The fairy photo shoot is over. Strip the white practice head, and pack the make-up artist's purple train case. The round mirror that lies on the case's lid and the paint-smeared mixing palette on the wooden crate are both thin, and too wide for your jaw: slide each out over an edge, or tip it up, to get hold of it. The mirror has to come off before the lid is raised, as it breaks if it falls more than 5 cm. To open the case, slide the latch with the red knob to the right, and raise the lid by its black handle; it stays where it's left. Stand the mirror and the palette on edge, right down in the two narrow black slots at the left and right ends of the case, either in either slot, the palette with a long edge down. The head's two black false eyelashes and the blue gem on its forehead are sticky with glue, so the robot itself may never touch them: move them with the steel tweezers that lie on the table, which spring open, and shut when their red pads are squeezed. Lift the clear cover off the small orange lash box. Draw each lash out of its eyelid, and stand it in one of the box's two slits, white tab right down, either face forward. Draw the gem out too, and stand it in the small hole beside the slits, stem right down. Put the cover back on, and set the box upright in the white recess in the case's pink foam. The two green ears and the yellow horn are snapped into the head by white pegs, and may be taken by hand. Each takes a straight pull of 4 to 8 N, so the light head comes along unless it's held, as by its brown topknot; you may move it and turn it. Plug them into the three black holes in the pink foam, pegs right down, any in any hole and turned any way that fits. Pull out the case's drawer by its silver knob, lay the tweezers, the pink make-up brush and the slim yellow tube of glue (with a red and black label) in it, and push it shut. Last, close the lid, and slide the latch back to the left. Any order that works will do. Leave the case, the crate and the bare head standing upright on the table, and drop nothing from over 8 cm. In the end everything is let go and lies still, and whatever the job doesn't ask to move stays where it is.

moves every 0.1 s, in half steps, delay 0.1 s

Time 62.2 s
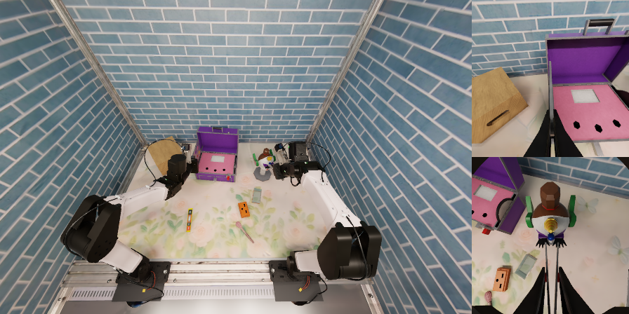C550 R556659359480583551595503532020 L448663380513537592599499487004

R500504500
R501504498
R501504498
R501504498
R501504498
R498504499 L498514499496498500496
R498504499 L498524499494498501497
R500504500 L499544502489498502497
R501504498 L499560502485498505496
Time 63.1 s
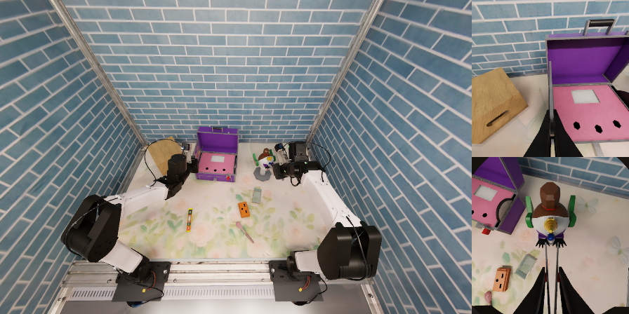C550 R556659360480583552595503532020 L448664380513537592599499487004

R498506503 L498572503488498504497
R496510507500498500500 L496570502492498502496
R496510509 L494562501
R495512508 L495544497
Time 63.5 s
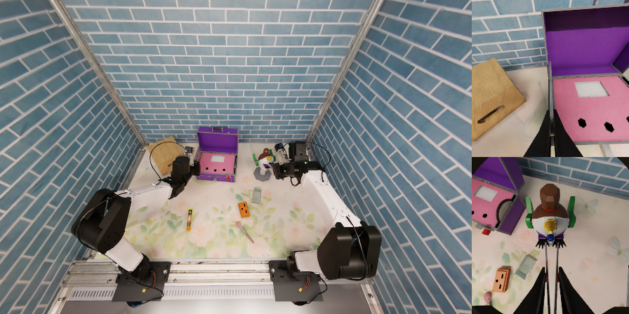C550 R556659360480583552595503532020 L448673381511543590599501487004

R495516508 L496540495
R495518508 L496536495498500496497
R493520507 L496538495
R493518507 L495540492
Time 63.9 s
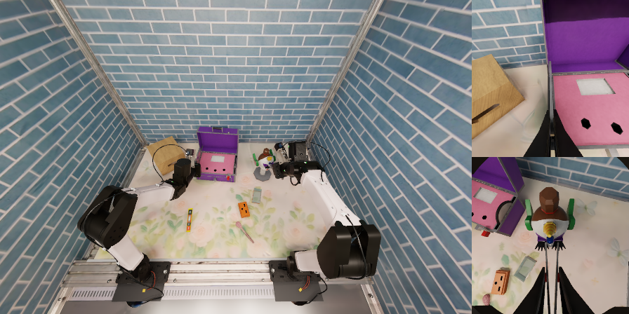C550 R556659361480582553595503532020 L448677382511542590599501487004

R493516507 L495542492
R494516506 L495542492
R494516506 L495542492
R494516506 L495538492
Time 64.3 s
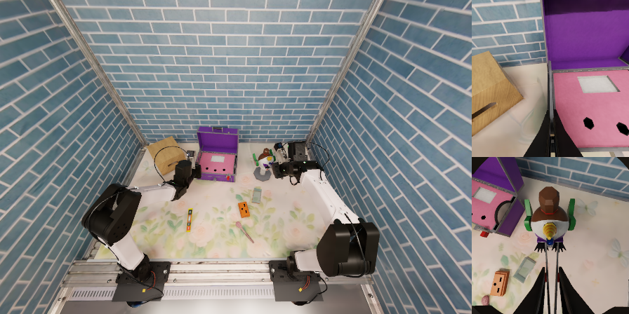C550 R556660362480582553595503532020 L448680382511542590599501488004

R494516506 L495534492496500495496
R492514505 L494528491496500495497
R493514503 L495524490
R493512503 L495524490
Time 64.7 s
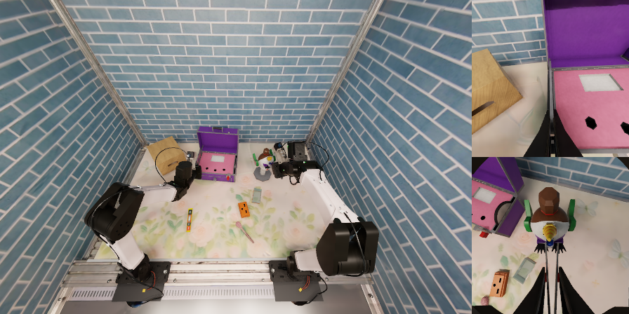C550 R556660362480582553595503532020 L448681382511542590599501488004

R496512502 L495522490
R496512502 L495524490
R499506502 L495520492
L496514495
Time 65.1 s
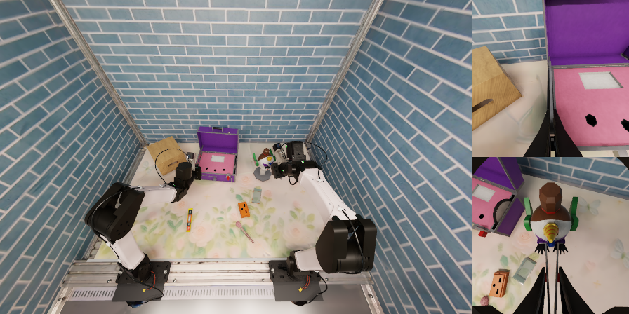C550 R555662362480583551595503532020 L448683381511543590599499488004

L498504499
hold
hold
hold
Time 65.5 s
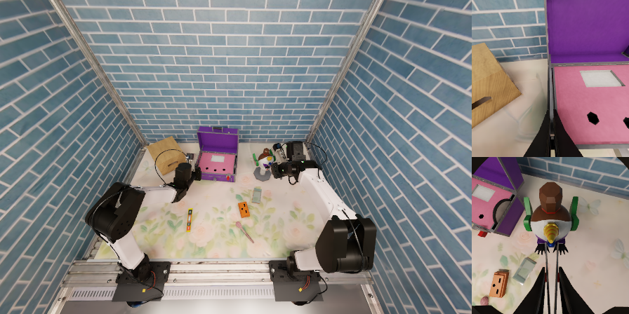C550 R555662362480583551595503532020 L448684381512543589599498488004

R500498500500500500494
R498498499500500500494
hold
hold
hold
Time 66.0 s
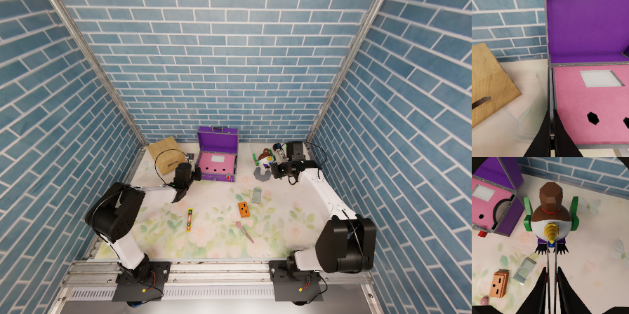C550 R555662362480583551595503532017 L448684381512543589599498488004

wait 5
R502496497
R506490494
R508486488
R509482482
R512476474
R512472467
R510474473
R510482480
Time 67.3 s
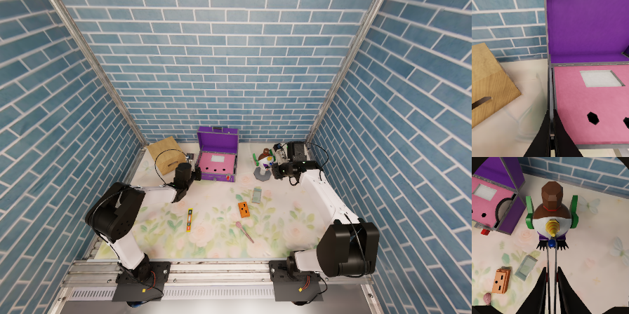C550 R556659360480583552595503532017 L448684381512543589599498488004

R509492487
R507496490
R505494492
R505494492
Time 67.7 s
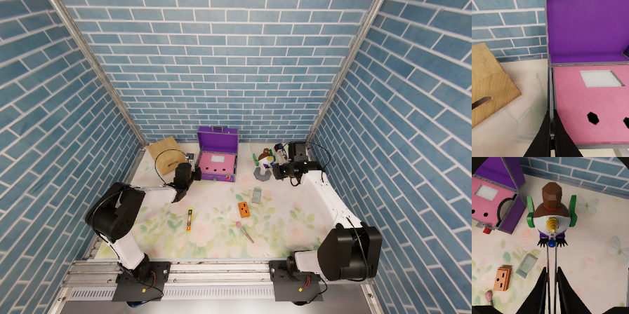C550 R556659359480584551595503532017 L448684381512543589599498488004

R504494493
R502494494
R499496497
hold
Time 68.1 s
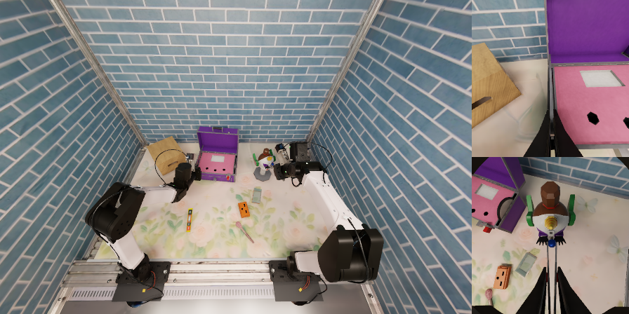C550 R557658358480583552595503532017 L448684381512543589599498488004

hold
hold
hold
L500502500499500502514
L500502500499500502510
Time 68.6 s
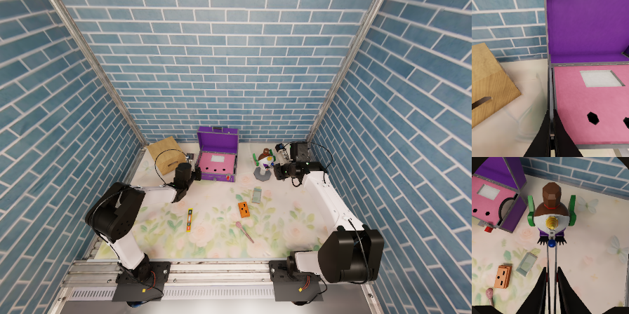C550 R557658358479583551594503533017 L448684381512543589599498488005

L500502500499500502507
hold
hold
hold
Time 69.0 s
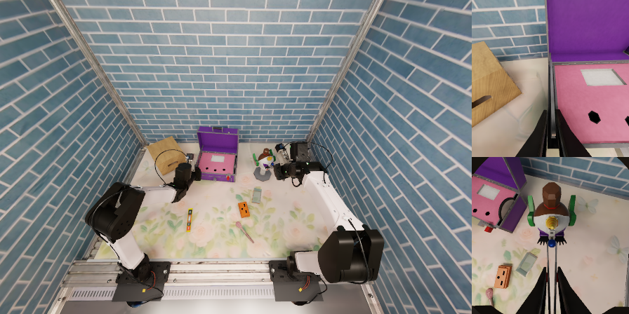C550 R557658358479583551594503533017 L447684381512544589599499488014

L503468485
L502438471
L507428457
L513428451501500498500
L531474449494500498500
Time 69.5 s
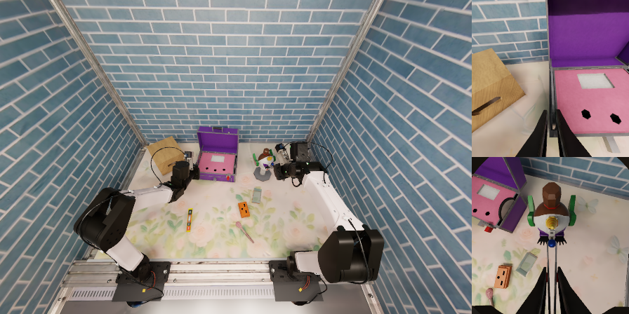C550 R557658358479583551594503533017 L447676378512543590599498487014

L542520446484498499500
L551550447478496500500
L554558447480496501500
L555562452483494501500
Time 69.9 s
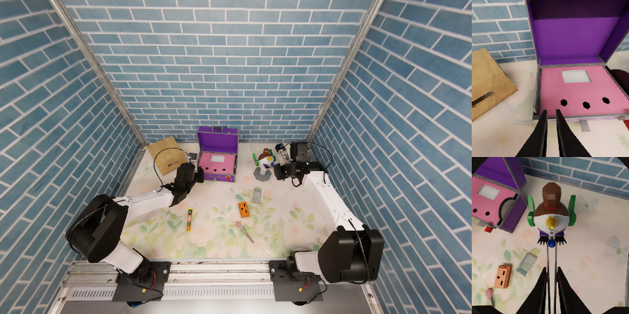C550 R557658358479583551594503533017 L456675371515547587599497485014

L535550468487492501500
L533552471487492501522
L535546472490492501522
L541546474493492500513
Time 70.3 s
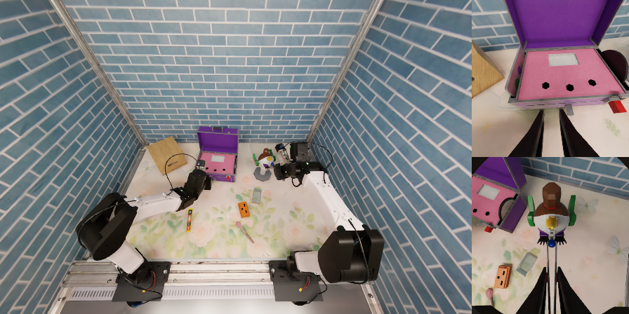C550 R557658358479583551594503533017 L463683365515554583599498484028

L542542475494494501500
L528526487498492499500
L518518495499492497500
L516514498501492498500
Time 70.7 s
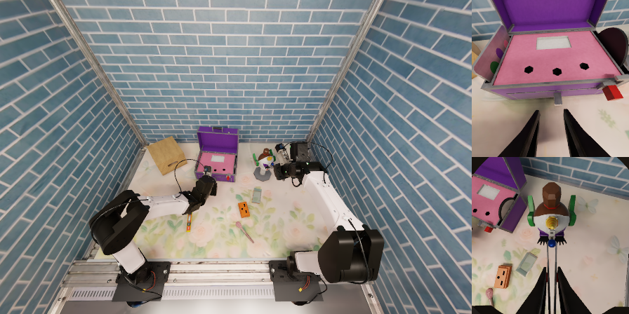C550 R557658358479583551594503533017 L469690360514558581599498484035

L518516498501494498500
L521516497
L514508500
L509502508504494498500
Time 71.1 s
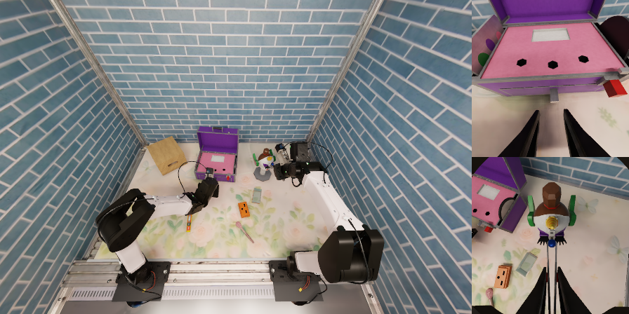C550 R557658358479583551594503533017 L471694359513559580599499485035

L507498514504494498500
L509500520504494498500
L506504520504494498500
L505504515
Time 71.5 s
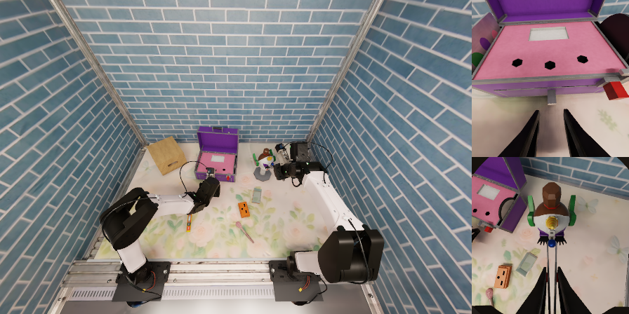C550 R557658358479583551594503533017 L472694360512559580599499485035

L501502510
L501496510504496498500
L501494510505496496500
L501494510504496498500
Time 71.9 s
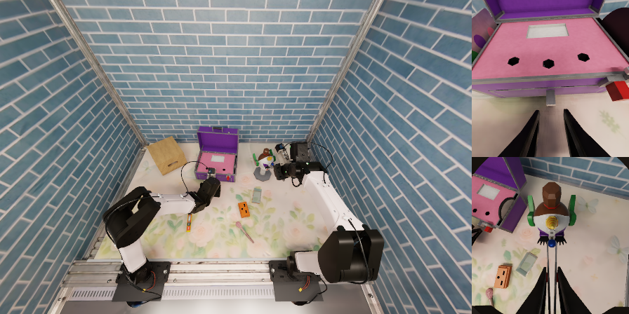C550 R557658358479583551594503533017 L473696361512560579599499486035

L501494510504496498500
L500496507504496498500
L498496506
hold
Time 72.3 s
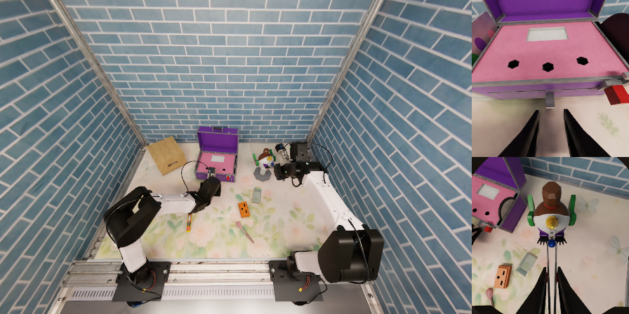C550 R557658358479583551594503533017 L473695362512558580599498486035

hold
hold
hold
hold
